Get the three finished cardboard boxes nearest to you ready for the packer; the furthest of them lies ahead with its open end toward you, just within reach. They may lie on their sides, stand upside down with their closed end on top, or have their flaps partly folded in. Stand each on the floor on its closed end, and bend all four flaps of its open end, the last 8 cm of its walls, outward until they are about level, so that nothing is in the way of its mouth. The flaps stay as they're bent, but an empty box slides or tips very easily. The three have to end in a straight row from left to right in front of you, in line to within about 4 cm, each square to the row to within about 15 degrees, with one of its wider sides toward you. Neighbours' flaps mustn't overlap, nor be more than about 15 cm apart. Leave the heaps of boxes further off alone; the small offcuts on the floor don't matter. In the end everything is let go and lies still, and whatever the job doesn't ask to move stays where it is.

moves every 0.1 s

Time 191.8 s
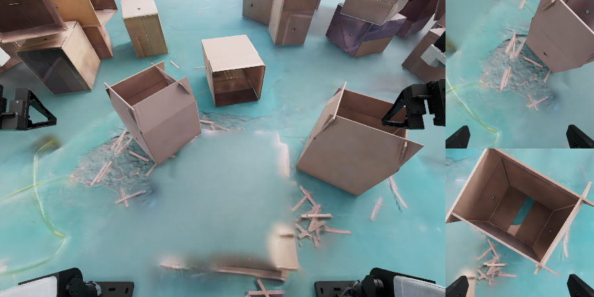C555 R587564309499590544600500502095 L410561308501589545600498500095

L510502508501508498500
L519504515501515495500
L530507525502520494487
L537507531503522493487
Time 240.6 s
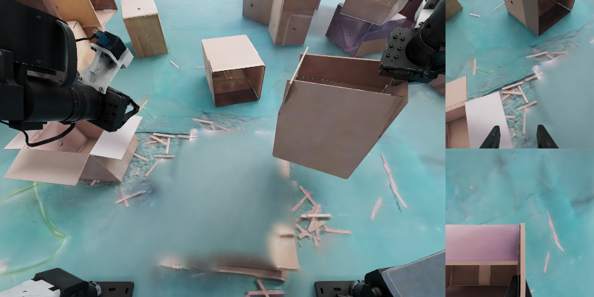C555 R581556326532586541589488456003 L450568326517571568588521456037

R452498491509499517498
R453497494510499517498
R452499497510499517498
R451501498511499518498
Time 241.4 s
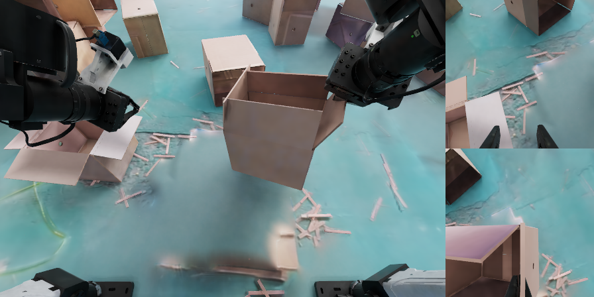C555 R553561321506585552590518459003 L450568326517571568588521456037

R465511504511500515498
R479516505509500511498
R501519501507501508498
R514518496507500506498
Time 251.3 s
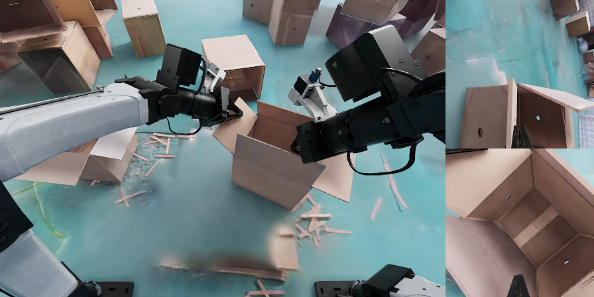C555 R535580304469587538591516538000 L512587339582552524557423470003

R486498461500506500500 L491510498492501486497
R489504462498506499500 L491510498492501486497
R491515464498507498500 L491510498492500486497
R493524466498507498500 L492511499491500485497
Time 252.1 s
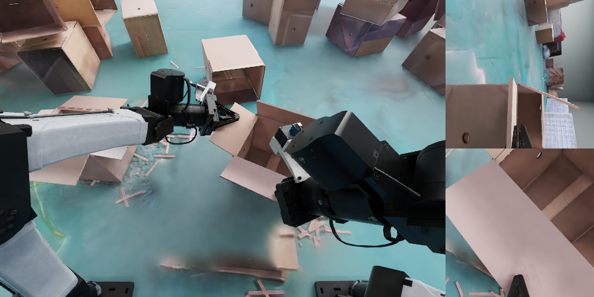C555 R526591283470588537591516538000 L510590339594527519530406483003

R508522509501506500500 L493513501490500484497
R514501526502505500500 L493513500490501484497
R518488535503504501500 L493512499491501485498
R518484539503501500500 L494511498492501484497
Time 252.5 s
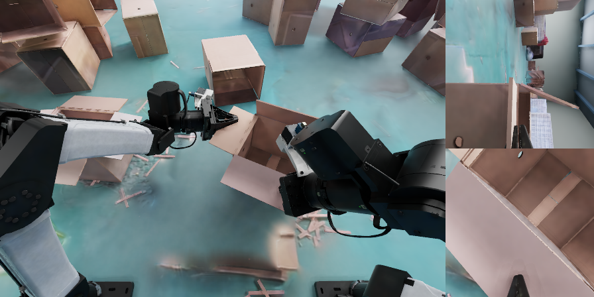C555 R531593290473588538594516531000 L510593340598513518514401493003

R516483537503498500500 L494511498492501484498
R515485534502496499500 L494511498493500485498
R517488533501496499500 L494509497495500490497
R518490534500495499500 L494507497497500494498
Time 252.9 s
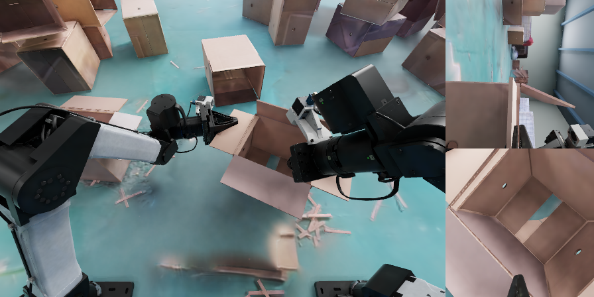C555 R536588302473587540594516530000 L510594340599500517500400500003

R518491533500496499500 L494505497
R517492533500495499500 L494505497
R517493533501495499500 L494505497
R517494533501496499500 L494505497
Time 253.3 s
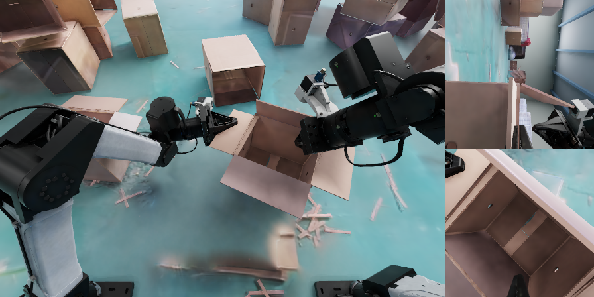C555 R542586314472588540594516530000 L509595340598498518498400500003

R518492533500496500500 L495504498
R517488533500497500500 L496504498
R518485533500497500500 L498505498
R518491533500497500500 L499504497
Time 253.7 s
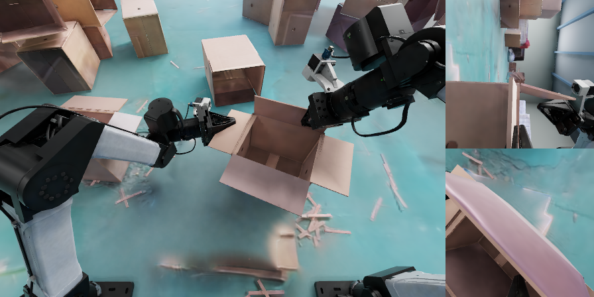C555 R547581326471587539593517532000 L508595341598498519498400501003

R521497535 L500504496
R522502535 L501504496
R521512534 L501504496
R520521532 L501503496
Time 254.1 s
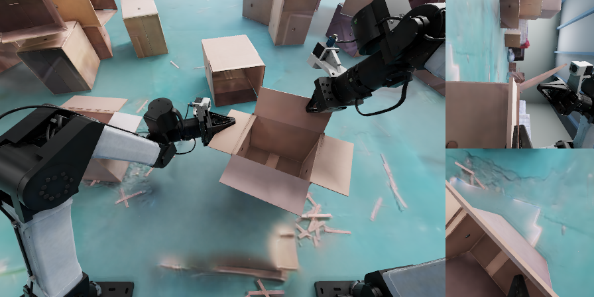C555 R552583337470587538593518532000 L508595340598498519498400501003

R519525531 L501504496
R516534526 L501504496
R513540521 L501504496
R511543517503500498500 L501504496
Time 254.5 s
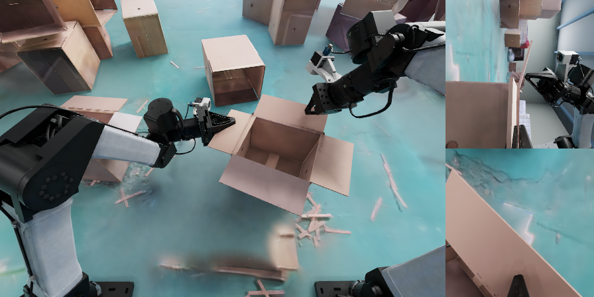C555 R556592343469588537593518533000 L508595340598498519498400501003

R508534513 L501504496
R507498511 L501488496497502494498
R506465509 L501473496493502487497
R506466507 L501474497493502488498
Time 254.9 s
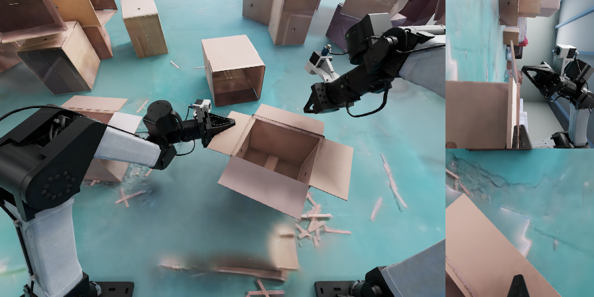C555 R556589347469586541592517534000 L508595339598495517495400504003

R506479501 L501473501496500490498
R506504492495501498500 L501474503499499492498
R507512491493501498500 L501476504500498493498
R506510495496501498500 L501478504501498494498
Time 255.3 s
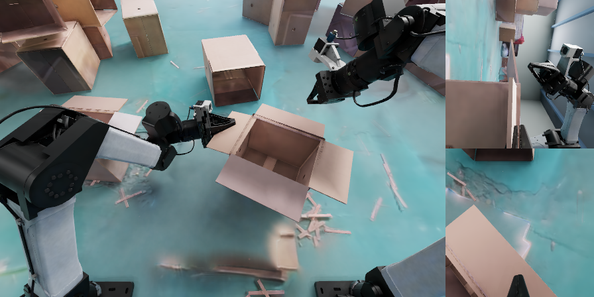C555 R556585346469586540592517535000 L508593338598493516491401508003

R506508497497501498500 L501479505501498494498
R505507499 L501481505501498495498
R504507499 L501484505502498496498
R503506500 L501487505502498497498
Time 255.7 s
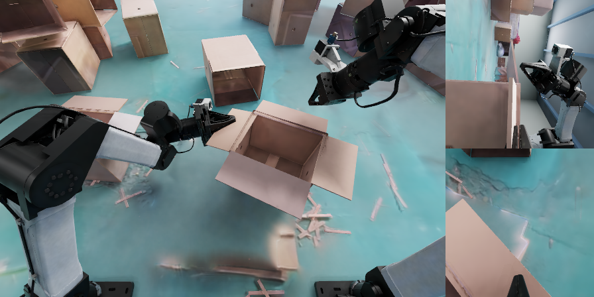C555 R557586346470587539593516534000 L508590339598489516488401508003

R501504499 L501491504502498498498
R500503499 L500495503
L500498502
hold
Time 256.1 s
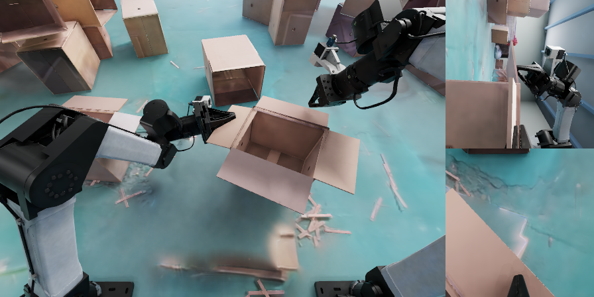C555 R558587346471588538593516533000 L508589340598488518486401507003

hold
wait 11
R497487492502503499500
R493475483504506498500
R492466477505507498500
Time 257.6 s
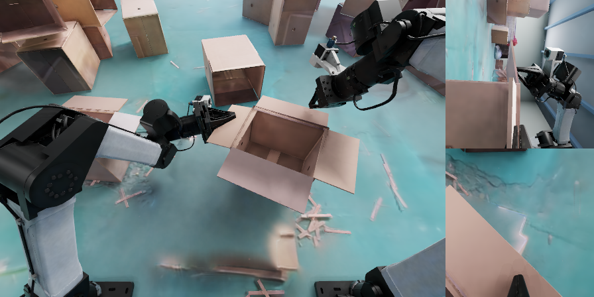C555 R557586344473588539594515531000 L508589340598488518486401506003

R487453467508509497500 L516487499500494500498
R487448459508511497500 L531475498500489500498
R489454457506511497500 L541472498500485499498
R492460460504512497500 L543470498501484497498
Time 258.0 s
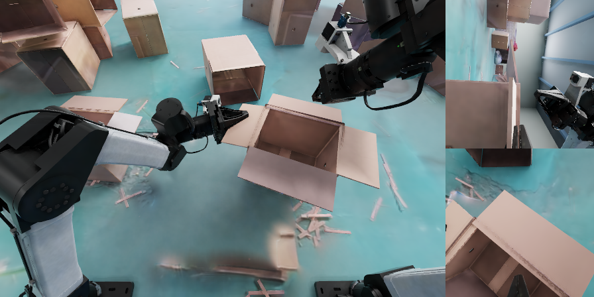C555 R551570333477584549596510527000 L518584338596488524486401506003

R496468466502512497500 L534479505501482497498
R500479478501510497500 L531491509499480498498
R504484487501508498500 L533495509499479498498
R507488493501506499500 L531497509500481498498
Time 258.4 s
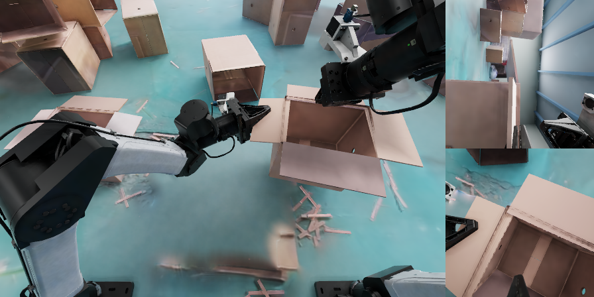C555 R550567327483585550598507521000 L531579337591486538483401503003

R505489495502504500500 L535502507500482499498
R503488497503503500500 L536512508498481501498
R502488497503502500500 L533517509497481502498
R501488497503501500500 L535517510497485502498
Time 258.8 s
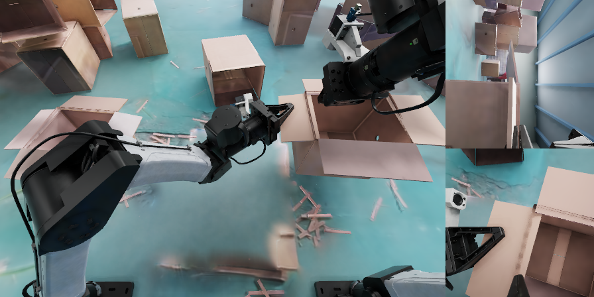C555 R551566327485585551598506518000 L544578337585484551482402500003

R500490497 L536515513498488502498
R500495498 L532514515499491502498
L531518514499493502498
R499502501 L533523512498496502498
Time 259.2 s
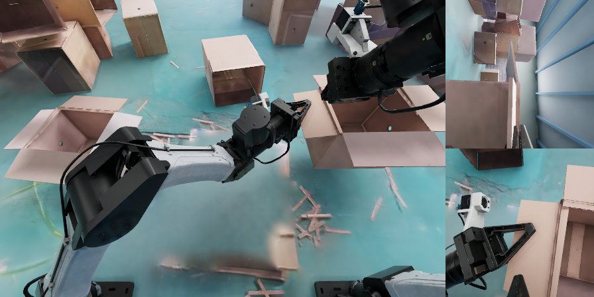C555 R551563326485584553598506518000 L555578341580484557482402497003

R499502501 L529528509498498502498
R499502501 L522533505498499502498
R499502501 L512536502498499503498
R499502501 L506535501
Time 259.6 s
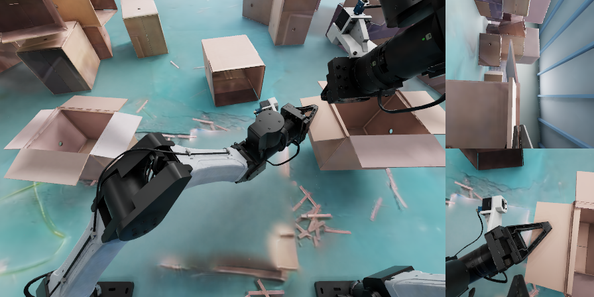C555 R551563326485584553598506518000 L561586343580487559484401499003

R500502501 L503532500
R500502501 L502528499
R500502501 L502523498
R500502501 L501519498502501497498
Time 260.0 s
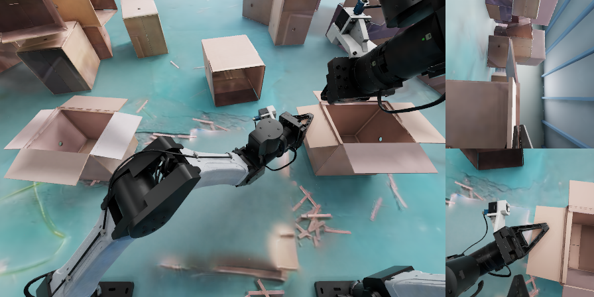C555 R551563326485584553598506519000 L562594343580490560487401501003

R500502501 L501513497502501497528
R500502501 L501508497502501497528
R500502501 L501506497502501497519
R500502501 L501509497
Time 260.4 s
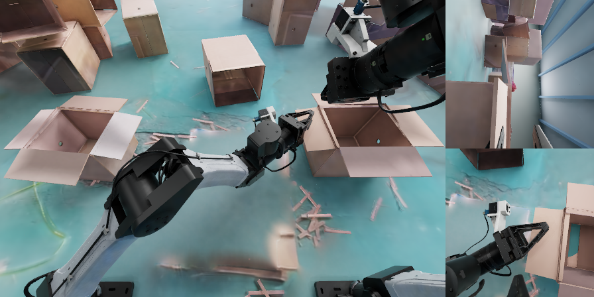C555 R551563326485584553598506519000 L561593343579486559484401499029

L501512497
R500502501 L502514498
L501513497499501501530
L500510497499500501530
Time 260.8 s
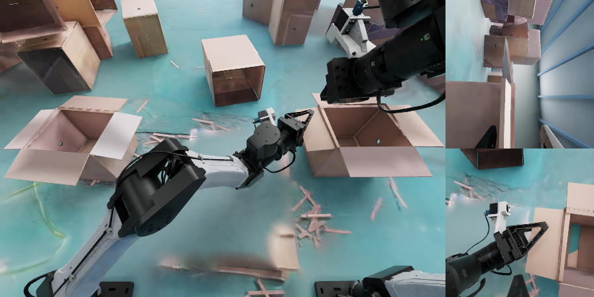C555 R551564326485584552598506519000 L561595343579485559483401498051

L494502493499500501526
L488500489499500501511
L477500481499500501506
L469487475
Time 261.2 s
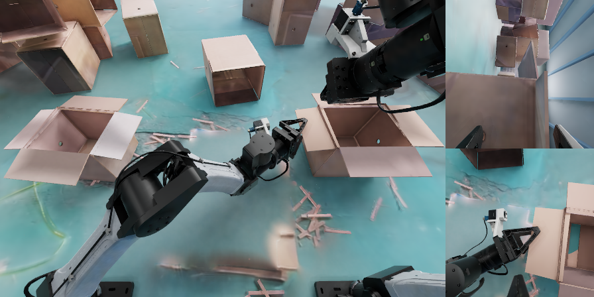C555 R551564326485584552598506519000 L557604340580493560489401503069

L464469472503500495500
L469462493505497495500
L474464516505493496500
L476470534504490499500
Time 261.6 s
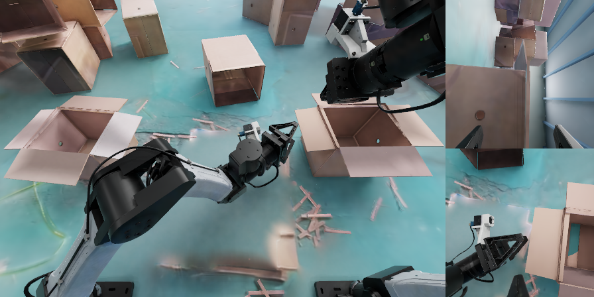C555 R551564326485584552598506519000 L550601336579491561488401501070

L472477542503489501493
L469479546503489502493
L470482543502490503500
L479485530501493503500
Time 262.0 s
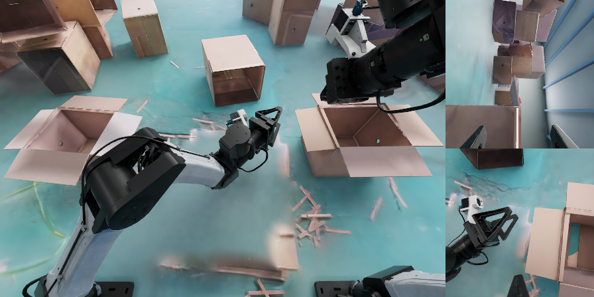C555 R551564326485584552598506519000 L540599350571491569489401498063

L479487527501494503491
L476488528501495503491
L471488534500494504495
L475488529500495503500
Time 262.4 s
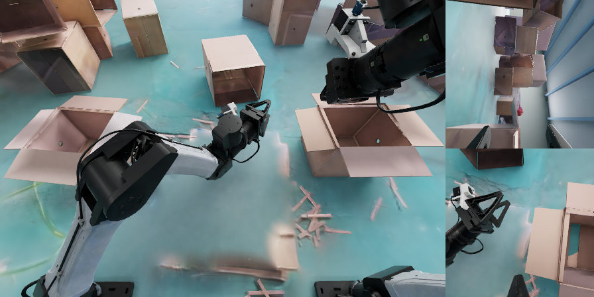C555 R551564326485584552598506519000 L533599359566493574491400498055

L475488528500496503492
L475488525500497503492
L472488528500496504495
L479488521501498503500
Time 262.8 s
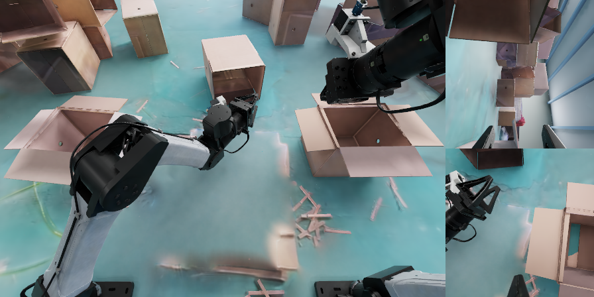C555 R551564326485584552598506519000 L524599368562495578494400498047

L475488524501497503494
L473488524500497503494
L470490527500496504500
L475491522500497504500
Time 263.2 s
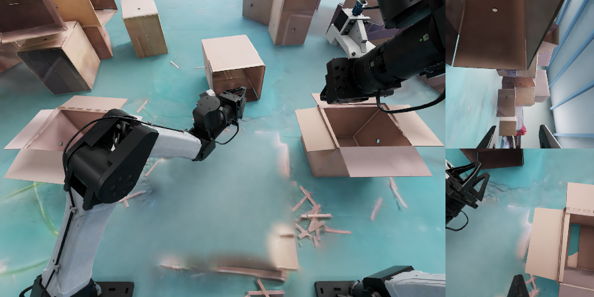C555 R551564326485584552598506519000 L515598376558495581495400498041

L475491523500496504500
L474493524499496504500
L472494526498496504500
L476496522498497504500
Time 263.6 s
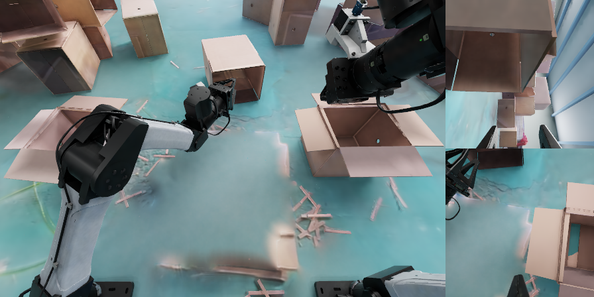C555 R551564326485584552598506519000 L507595384553496584497400497041

L480500522498496504500
L487503519497497505500
L490505519497497505500
L491511516496497505500
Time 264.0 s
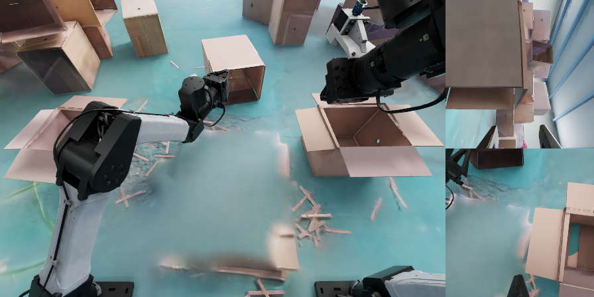C555 R551564326485584552598506519000 L503592390550495586498400495041

L489515515495497505500
L488516514495496505500
L489514513496497504500
L491511512497497504500
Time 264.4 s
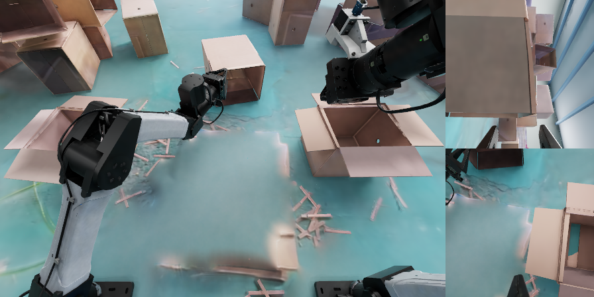C555 R551564326485584552598506519000 L501593393549497587500400497041

L491510511497497504500
L491510511496497504500
L491509509497497503500
L492509507497497503500
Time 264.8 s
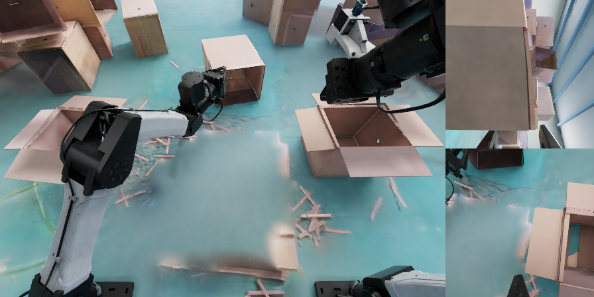C555 R551564326485584552598506519000 L501593395548498588500400497041

L493510505497498503500
L494511504497498503500
L494510504497498503500
L494509504497498503500
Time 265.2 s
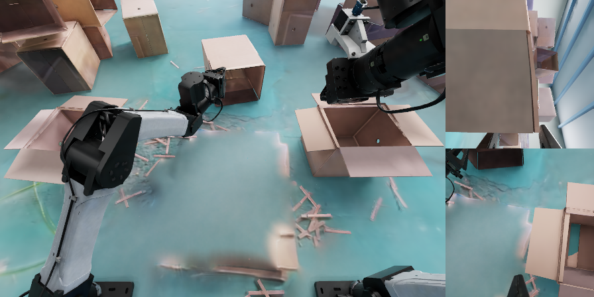C555 R551564326485584552598506519000 L500594395547499588501400499041

L495508503498499502500
L496505502
L498503501
hold
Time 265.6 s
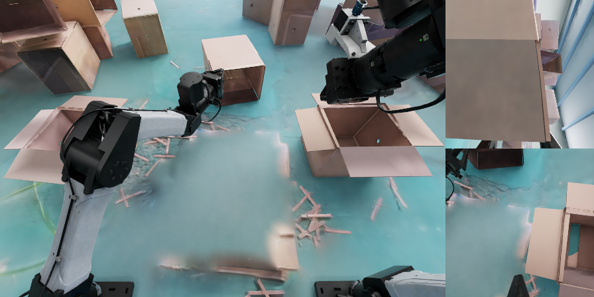C555 R551564326485584552598506519000 L499596396546502589503400500041

hold
L502499499
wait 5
L508490505500500500507
L514481510500500500507
L518482520500500500488
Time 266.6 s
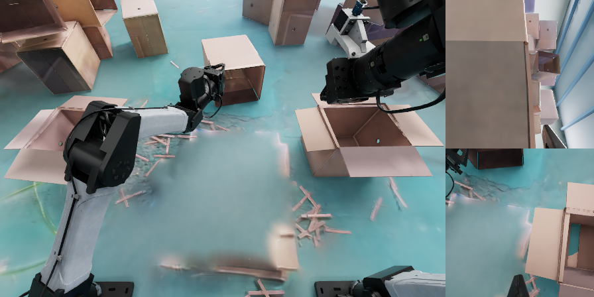C555 R551564326485584552598506519000 L500591399546499589502400498044

L519492526499500501484
L514508518496500502460
L507519508494500503468
L503518500494500503488
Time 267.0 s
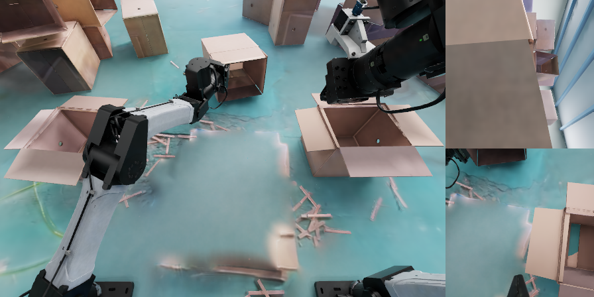C555 R551564326485584552598506519000 L504590405546499589502400498003

L502506499
L502506499
L502506499
L502507499
